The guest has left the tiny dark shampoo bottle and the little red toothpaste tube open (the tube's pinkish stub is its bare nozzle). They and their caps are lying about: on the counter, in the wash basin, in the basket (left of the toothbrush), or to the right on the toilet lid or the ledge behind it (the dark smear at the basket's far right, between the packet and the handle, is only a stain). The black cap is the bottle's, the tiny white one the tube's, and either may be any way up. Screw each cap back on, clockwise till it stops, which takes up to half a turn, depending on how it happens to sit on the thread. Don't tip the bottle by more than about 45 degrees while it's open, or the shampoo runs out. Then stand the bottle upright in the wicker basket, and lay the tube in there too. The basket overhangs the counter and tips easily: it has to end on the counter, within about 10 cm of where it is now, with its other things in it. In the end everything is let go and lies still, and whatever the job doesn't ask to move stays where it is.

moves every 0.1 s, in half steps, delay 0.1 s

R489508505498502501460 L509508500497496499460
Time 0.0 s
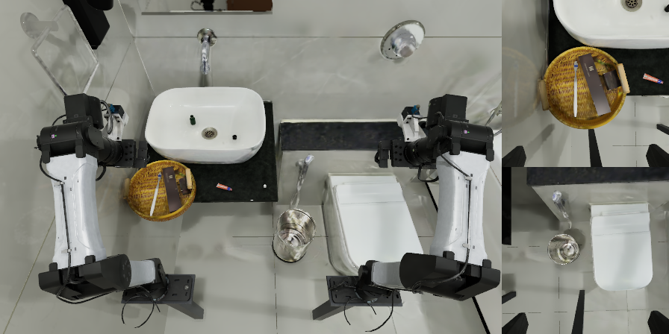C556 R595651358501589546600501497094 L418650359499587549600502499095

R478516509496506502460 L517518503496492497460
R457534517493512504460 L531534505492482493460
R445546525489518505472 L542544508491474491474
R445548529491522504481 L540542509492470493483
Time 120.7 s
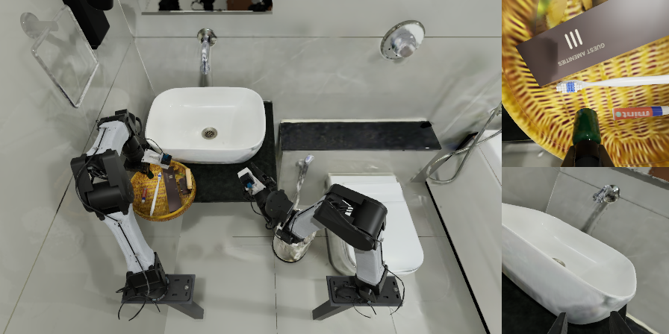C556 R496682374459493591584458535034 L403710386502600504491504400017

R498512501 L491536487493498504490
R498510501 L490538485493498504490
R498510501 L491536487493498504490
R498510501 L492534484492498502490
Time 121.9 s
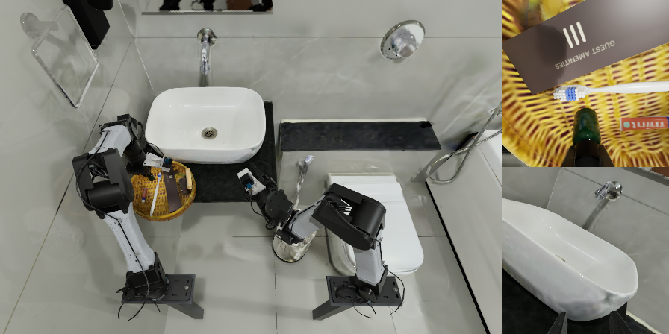C556 R496684374458494591583457535034 L402716386500600504491504400017

L496510487494498501490
L496504496
hold
hold
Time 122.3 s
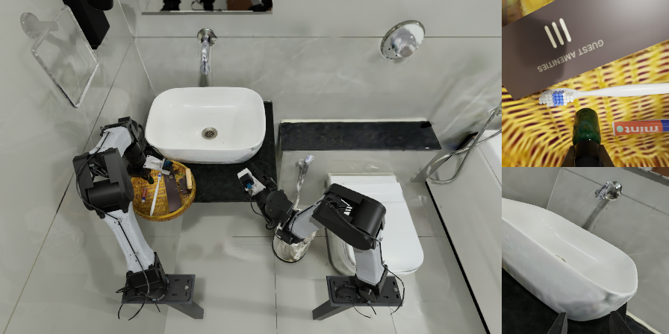C556 R496684374458494591583457535034 L402717385500600501492501400017

hold
L499498498500500500514
L499498498500500500512
L499498498500500500509
hold
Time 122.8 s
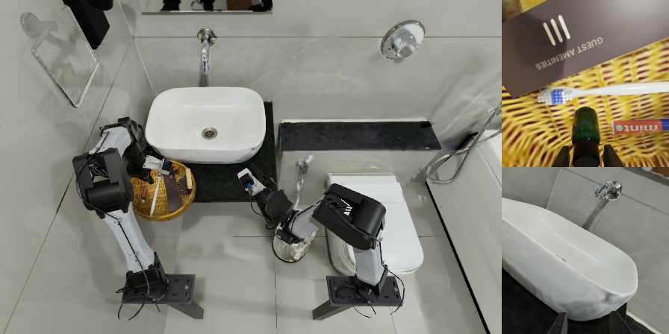C556 R496684374458494591583457535034 L401717384500600501492501400028

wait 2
L504484500
L504472498
L512456483
L521442470
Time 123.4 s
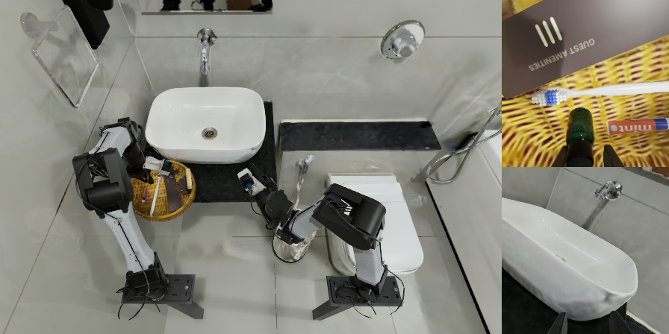C556 R496684374458494591583457535034 L402716382501600498492498400028

L532448448
L541460429
L534476443
L519460471
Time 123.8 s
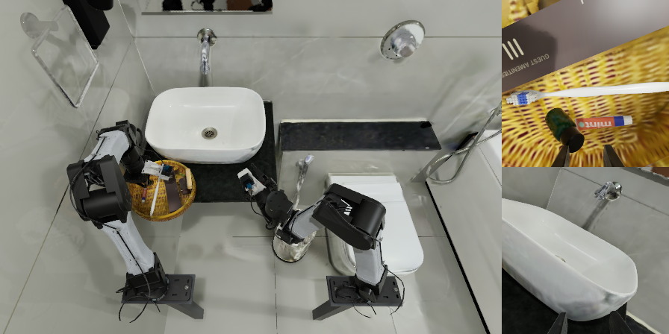C556 R496684374458494591583457535034 L406712371501600497493497400028

L500436496507500501500
L483402506507500501500
L471372514508502503500
L472382511507502501500
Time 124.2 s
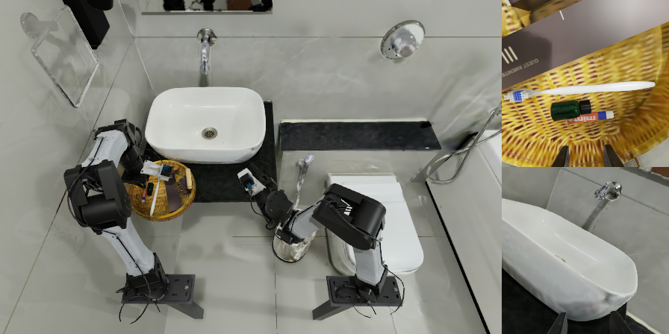C556 R496684374458494591583457535034 L404702373500600500494500400028

L480414496
L496458482495506498500
L503484483494506496500
L504494489496506497500
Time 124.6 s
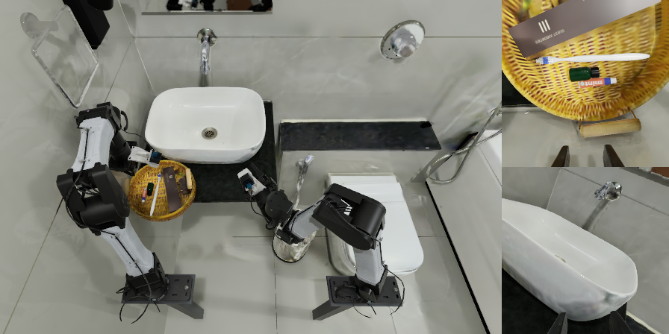C556 R496684374458494591583457535034 L401691373500600501494501400028

L503494496
L501494502
L502494504
L502494504
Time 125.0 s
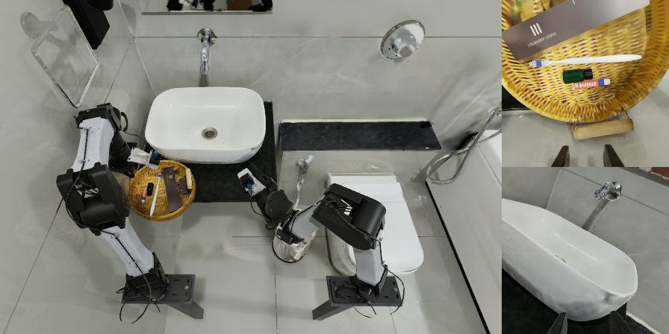C556 R496684374458494591583457535034 L401691372500600500493500400028

L500496504
L502496504
L502496504
L502496504
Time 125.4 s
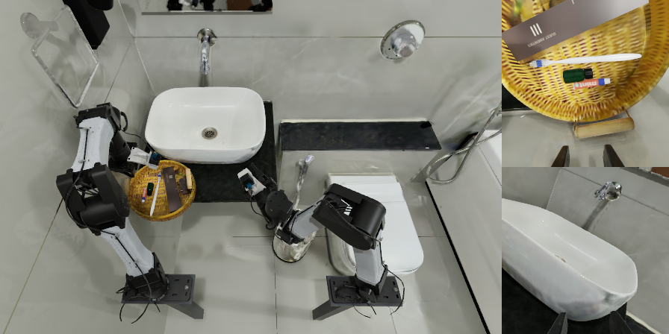C556 R496684374458494591583457535034 L401691373500600501492501400028

hold
hold
hold
hold
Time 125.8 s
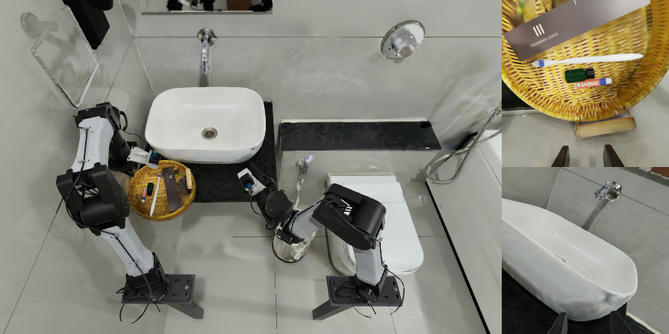C556 R496684374458494591583457535034 L401691373500600501492501400028

L501504497500494500495
L503506496501490502495
L507512492504478500500
L512520488506466499500
L515520486511454499500
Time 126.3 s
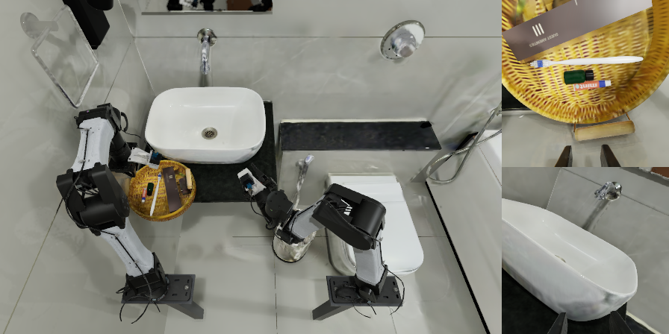C556 R496684374458494591583457535034 L402694371501600500501500400024

L515516490516448501500
L517514494518444500500
L518516496518444500500
L514520502518442500500
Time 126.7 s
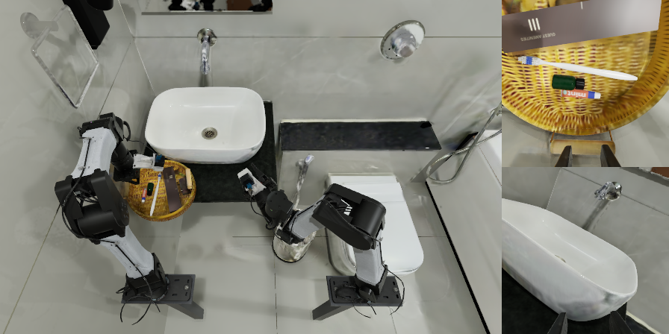C556 R496684374458494591583457535034 L404697368501600504523503403024

L513522505518442500500
L510522511518442500500
L510522515518442500500
L506520517519442502500
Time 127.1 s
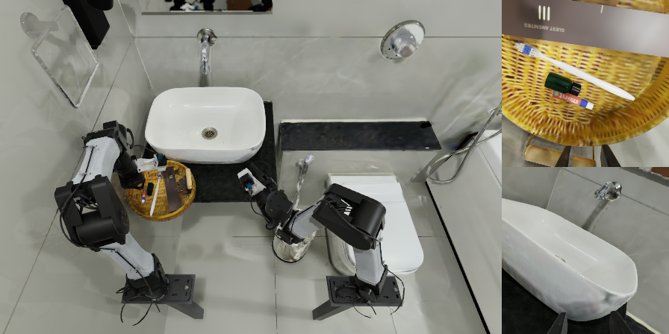C556 R496684374458494591583457535034 L405702366500600507549506413024

L504522518521442501500
L503522516519442502500
L502520517519442502500
L501520520520442504500
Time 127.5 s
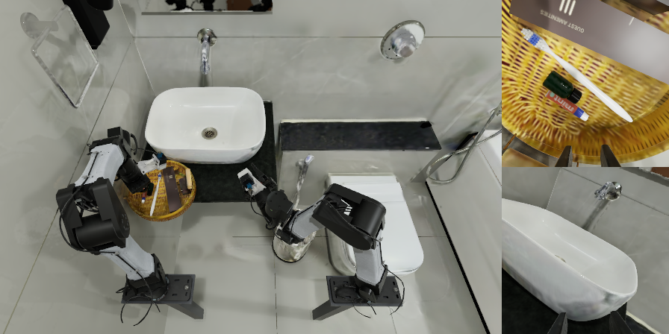C556 R496684374458494591583457535034 L406706366498599511570509429024

L497520517520442504500
L495518516521440505500
L495514516521440505500
L495510516519440506500
